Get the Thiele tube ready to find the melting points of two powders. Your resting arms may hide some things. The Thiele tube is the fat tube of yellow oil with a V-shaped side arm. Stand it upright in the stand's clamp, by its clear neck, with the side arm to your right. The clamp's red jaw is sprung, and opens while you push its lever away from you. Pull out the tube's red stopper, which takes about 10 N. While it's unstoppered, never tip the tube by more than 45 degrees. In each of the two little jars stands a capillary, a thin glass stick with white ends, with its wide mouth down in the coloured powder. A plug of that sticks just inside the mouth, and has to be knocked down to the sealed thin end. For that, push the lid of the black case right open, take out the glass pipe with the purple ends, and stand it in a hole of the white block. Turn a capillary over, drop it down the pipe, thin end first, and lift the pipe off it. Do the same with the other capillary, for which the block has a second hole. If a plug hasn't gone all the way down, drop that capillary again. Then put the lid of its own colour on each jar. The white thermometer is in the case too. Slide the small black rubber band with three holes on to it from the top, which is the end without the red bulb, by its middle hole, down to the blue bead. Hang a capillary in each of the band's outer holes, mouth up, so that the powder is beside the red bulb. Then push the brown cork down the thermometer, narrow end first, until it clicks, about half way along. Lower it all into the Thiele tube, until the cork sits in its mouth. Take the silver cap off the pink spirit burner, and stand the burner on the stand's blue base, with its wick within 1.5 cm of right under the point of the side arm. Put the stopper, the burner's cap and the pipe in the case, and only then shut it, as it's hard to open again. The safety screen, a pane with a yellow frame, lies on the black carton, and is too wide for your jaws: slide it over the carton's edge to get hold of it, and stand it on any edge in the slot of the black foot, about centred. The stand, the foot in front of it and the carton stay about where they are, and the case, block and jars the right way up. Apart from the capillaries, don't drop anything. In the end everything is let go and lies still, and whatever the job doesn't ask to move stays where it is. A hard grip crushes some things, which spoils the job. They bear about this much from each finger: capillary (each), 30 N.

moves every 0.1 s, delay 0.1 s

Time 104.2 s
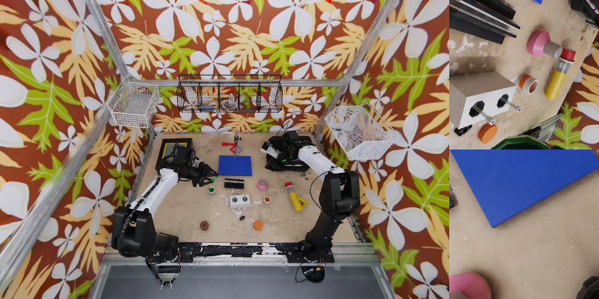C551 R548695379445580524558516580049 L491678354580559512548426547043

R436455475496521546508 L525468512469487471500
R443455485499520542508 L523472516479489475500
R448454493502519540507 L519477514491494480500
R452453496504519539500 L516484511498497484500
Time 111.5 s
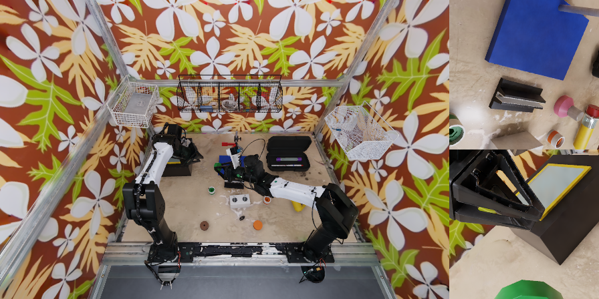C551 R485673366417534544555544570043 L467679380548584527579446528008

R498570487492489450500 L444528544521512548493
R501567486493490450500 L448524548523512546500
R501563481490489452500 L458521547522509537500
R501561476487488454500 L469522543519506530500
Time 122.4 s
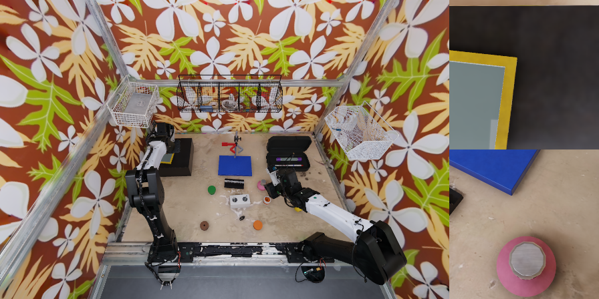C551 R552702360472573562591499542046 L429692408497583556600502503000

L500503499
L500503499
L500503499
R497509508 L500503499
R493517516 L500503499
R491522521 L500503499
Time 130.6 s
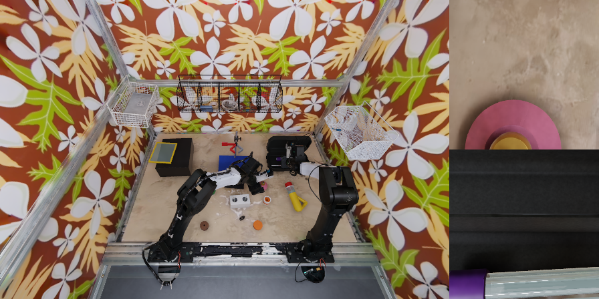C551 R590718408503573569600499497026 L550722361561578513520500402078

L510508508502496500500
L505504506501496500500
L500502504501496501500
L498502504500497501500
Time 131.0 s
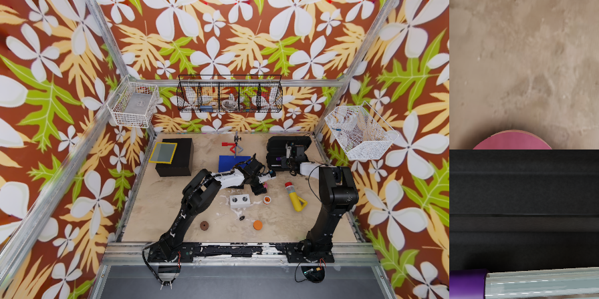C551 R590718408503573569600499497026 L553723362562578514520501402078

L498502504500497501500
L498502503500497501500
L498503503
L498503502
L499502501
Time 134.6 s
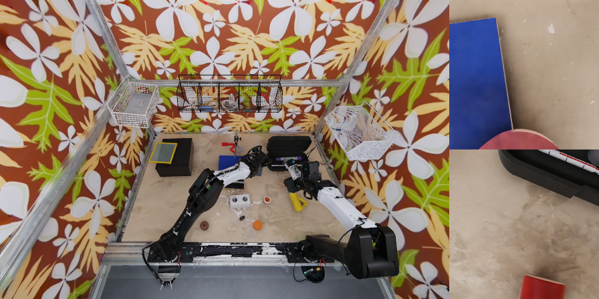C551 R576702358486583554591489541054 L539720389511581558598500482056

R456509416481480494508 L474493518504492501490
R454510418481481493508 L476495516504494501490
R452514422482479493505 L482498511504496501490
R451515426483478492500 L486501506503497502490
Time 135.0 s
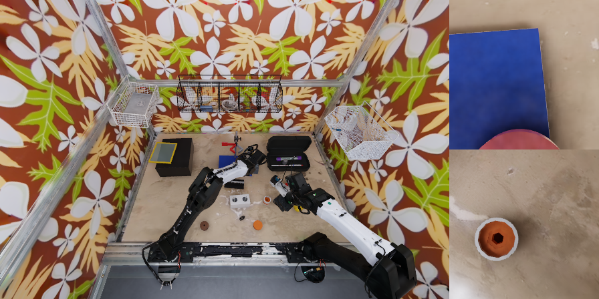C551 R555704333477591534573493568061 L535720394509579561599499487056

R457515439487480492500 L487501502501498503490
R462514451490481493500 L486501501500498503490
R471507468494488496500 L486501501500498503490
R476502478496492498500 L486501500500498503490
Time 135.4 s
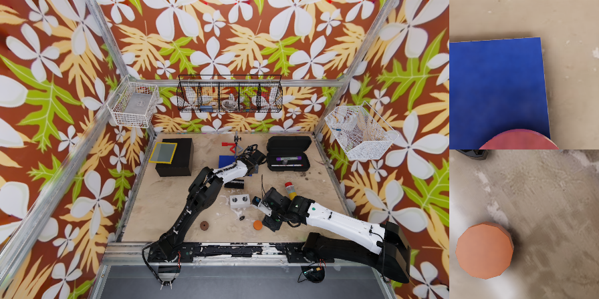C551 R541711314479596516552498585062 L535720395509578562599499488056

R484497489498497500500 L486501500500498503490
R491495496 L486501500499498503490
R496494500 L487501500499499503490
R497494500 L487501500499499504490
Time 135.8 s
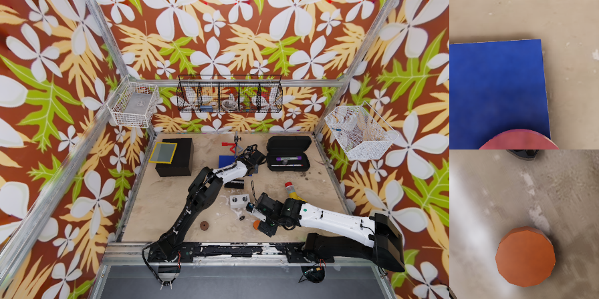C551 R538712311480597513550499587062 L534720395509577563599498488056

R497494500 L489501499499499504490
R497494500 L493501498499499503490
R497494500 L497501497
R498496499 L498501497
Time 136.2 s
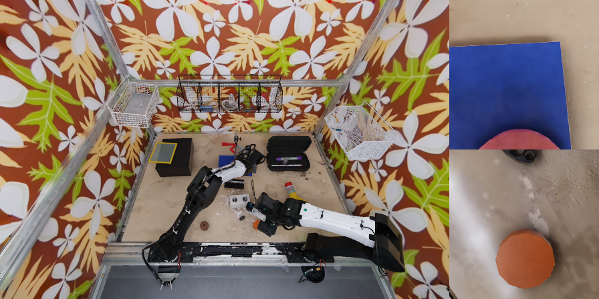C551 R537711312479597514550499586062 L532720395506578563599500490056

R500498498 L499501497
R501499498 L500501497
R502499498 L501501498
R502500499 L501500498
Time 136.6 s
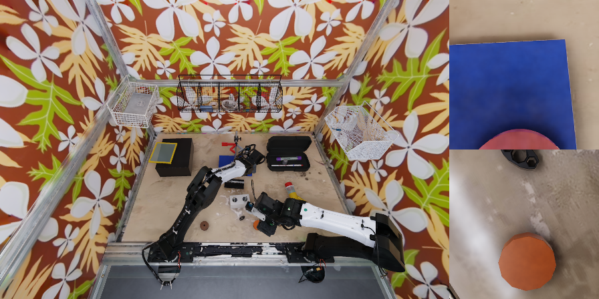C551 R537711311478597514550499587062 L531720395505578563600501490056

L502500498
L501501499
L502500499
L502500499
L502500499
L502500499
hold
R498513502 L501500499499501500523
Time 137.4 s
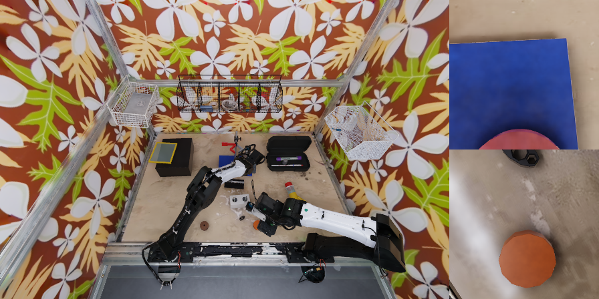C551 R537711311478597514550499587062 L531720395505578562600501490056

R496526504 L501500499500501500523
R494535505 L504498485500501499516
R493538506 L509494473502501497500
R490532507 L507489457
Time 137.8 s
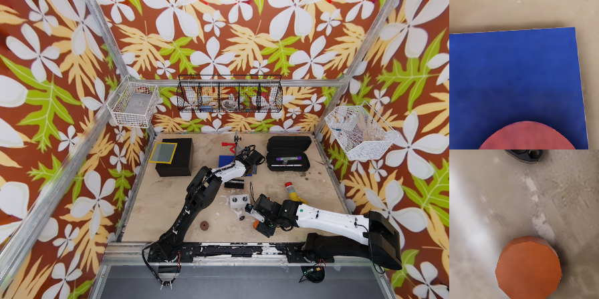C551 R537720311481597512550499587062 L530721390504579561599503489078

R488527508502501503500 L509483447
R491519507502501503500 L506474454503504499500
R494512505 L502464465505509499500
R496506504 L490448482510514495478
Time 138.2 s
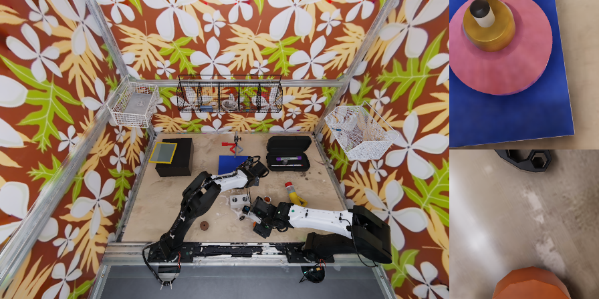C551 R534724313479597513550499587062 L530720372505582558598507482078

R499506503 L480438493513518491478
R502507502 L477427501517523485488
R503507501 L480418509520527480500
R503506500 L484411518524529477471
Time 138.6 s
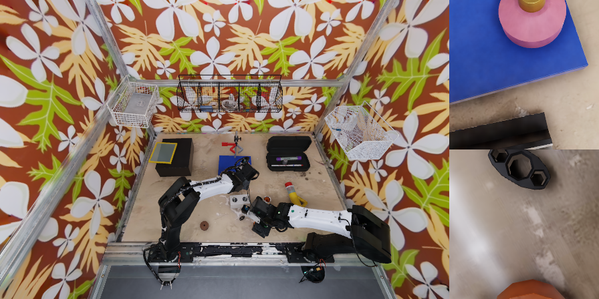C551 R534725313478596514550499587062 L516704367520576561594504465056

R502504501 L487407524527531475471
L490411531528529477460
L491417534528528479472
L496436537527526482487
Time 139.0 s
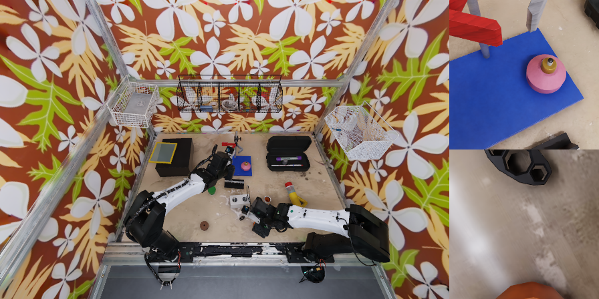C551 R534726313478597514550499586062 L505682376546557568585495447000

L499452536526525484500
L502475539524522486500
L504495543523519488500
L504505541520514490500
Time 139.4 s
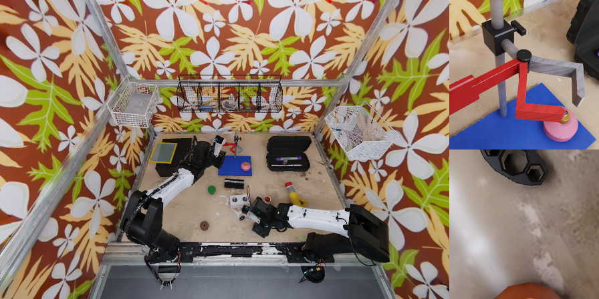C551 R534726313478597514551499586062 L500678389562541567575495434000

L503502536519510491500
L506484523518508492500
L508473514517506493500
L509471508514505494500
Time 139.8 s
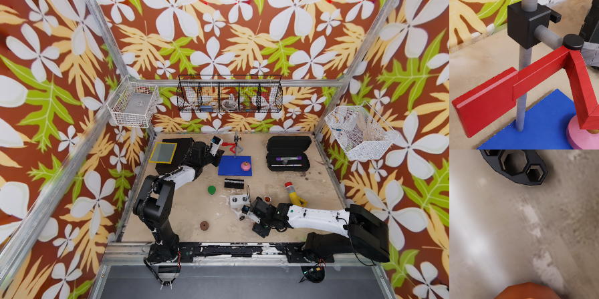C551 R534726313478597514551499586062 L499685396567534566571496430000

L508475506512504495500
L506479506510504496500
L506481505509503497500
L505484505508503497500
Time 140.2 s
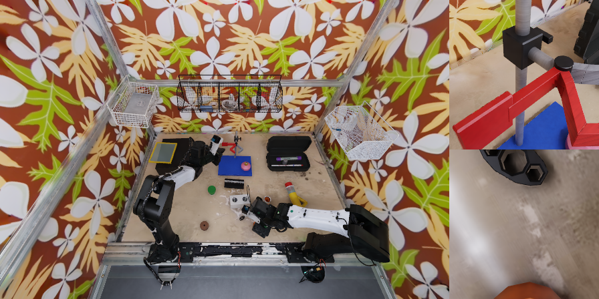C551 R534726313478597514551499586062 L500682396569530566570498428000

L503487505507501498500
L502490505505501498500
L501493504503500499500
L500495503
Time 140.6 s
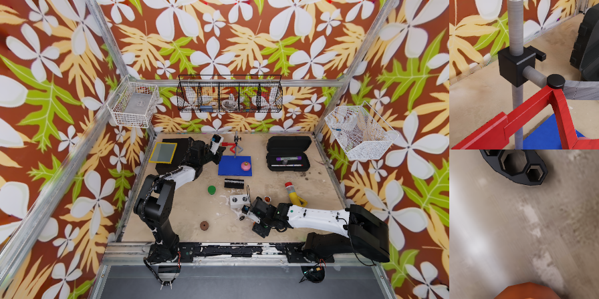C551 R534726313478597514551499586062 L501680397571525566568500427000

L499497502
L499498502
hold
hold
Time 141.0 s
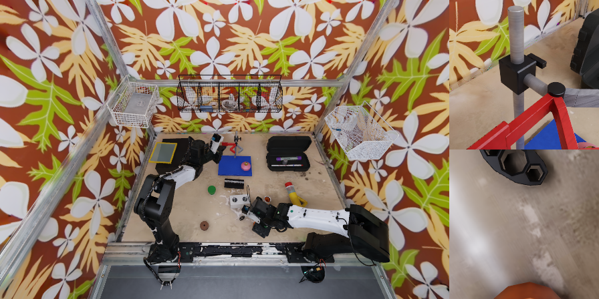C551 R534726313478597514551499586062 L501678398571524567568501427000

R500500499500499500476 L499502500
R500500499500500500476 L499503499
R500500499500500500487 L499503499
R500499500500500500495 L499503499
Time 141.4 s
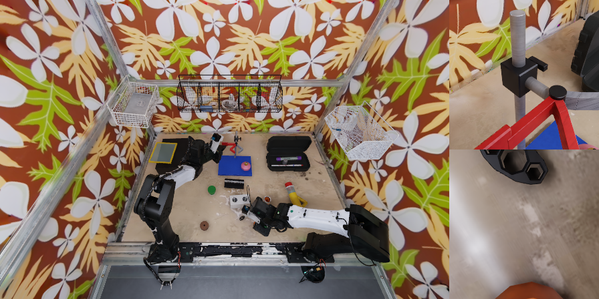C551 R534726313478597514551499586044 L501678398571524567568501427000

R500499499500500500494 L499503499
R500499499500500500494 L500503499
R500499500500500500505 L500503499
L500503499
L500502499
L500502500
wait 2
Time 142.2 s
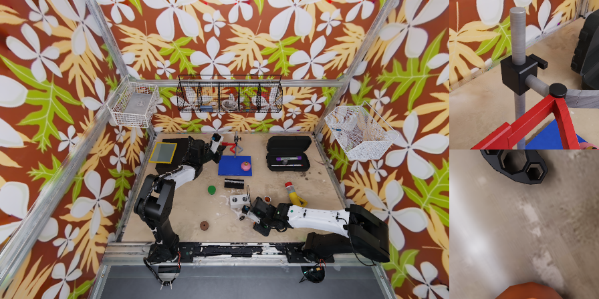C551 R534726313478597514551499586044 L501678398570524567569501427000

hold
R500488500
R501476501
R505467515501506501500
R508462530502512503500
R518463548502520503500
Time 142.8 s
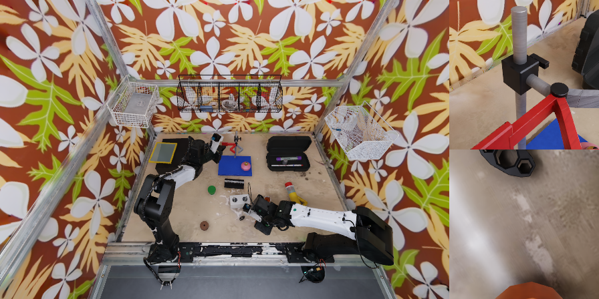C551 R536718317479597515556499583044 L501678398570524567569501427000

R525465556502524502500
R525471556502524502500
R522478553502522502500
R517494541501517501500
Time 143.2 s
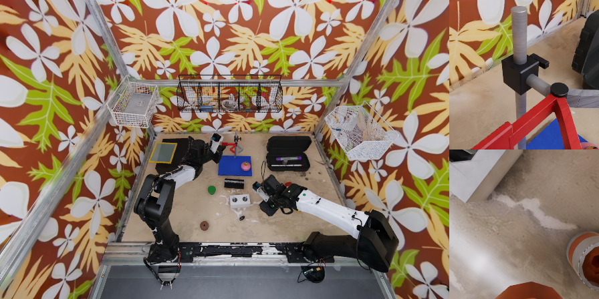C551 R546709336483596523578498563044 L501678398570524567569501427000

R512505533500513501500
R505510522501508502500
R498510519503505503500
R495510515504502503500
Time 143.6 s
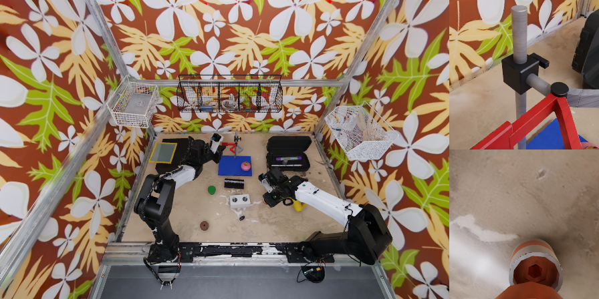C551 R551712342488597523584498554044 L501679398570525567569501427000

R494515511504501503500
R495512508503501502500
R496506508503501502500
R495501510503501503500
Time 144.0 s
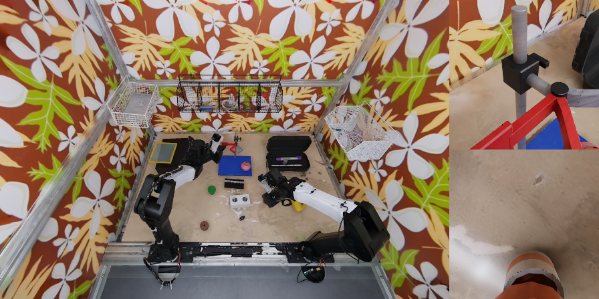C551 R551715343487597523585498553044 L501679398570525567569501427000

R495500509503501503500
R496500508503501502500
R496501507502501502500
R497501506
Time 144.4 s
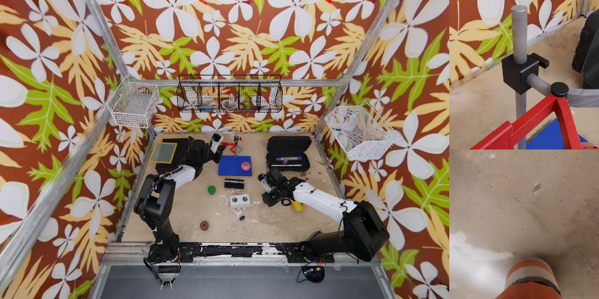C551 R550715344486596525585498553044 L501679398570525567569501427000

R498501504
R499500502
hold
hold
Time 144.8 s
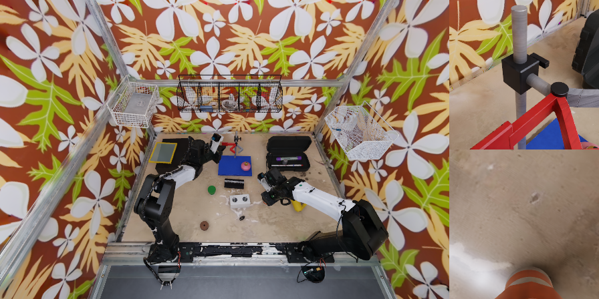C551 R550715345486596526585499552044 L501679398570525567569501427000

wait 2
R502502498
R503504498
R503504498
R501502499
hold
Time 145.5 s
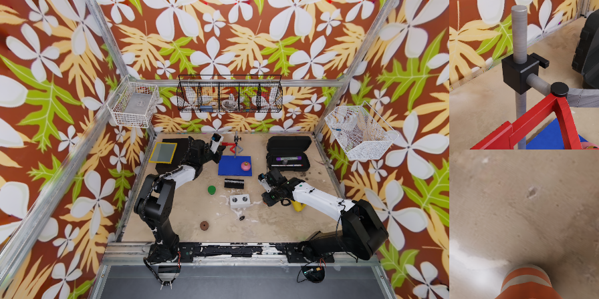C551 R551716345486596525586499552044 L501679398570525567569501427000

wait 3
R501503499499499499500
R501506498498500498500
R502509498497500498500
R502511497496500498500
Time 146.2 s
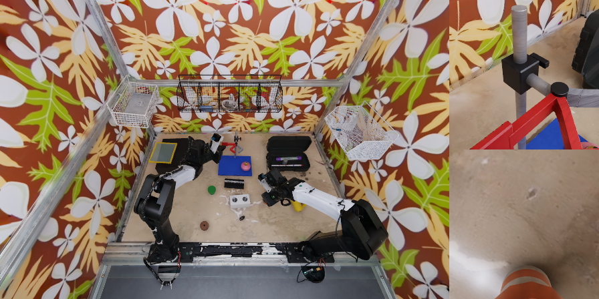C551 R551717345487596524586499552044 L501679398570525567569501427000

R501508498497500498500
R501505499
R501502499
hold
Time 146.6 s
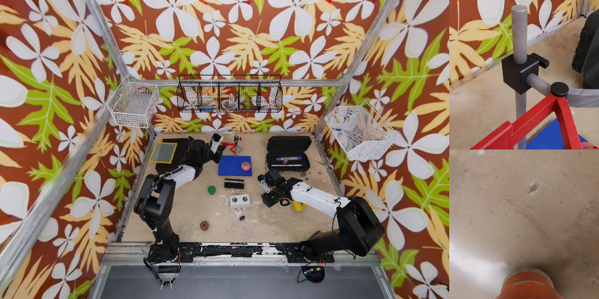C551 R551719344488597523585499552044 L501679398570525567569501427000

hold
R500501499499500500514
R500501499499500500514
R500500499499500500510
